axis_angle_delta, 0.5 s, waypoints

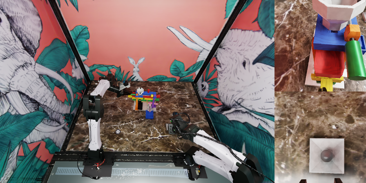R 197 -205 72, 49 6 -87, 0 -100 -6, 31. L 441 121 161, 2 -86 -51, -100 -3 1, 0. Camera -129 56 874, 64 -1 -77, 1 -100 1

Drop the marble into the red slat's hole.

right position: -0.6 -0.9 0.0; rotation: -0.93 0.04 -0.35 4.0; gripper: 3.1
left position: 0.1 0.0 0.4; rotation: -0.40 -0.85 0.33 0.6
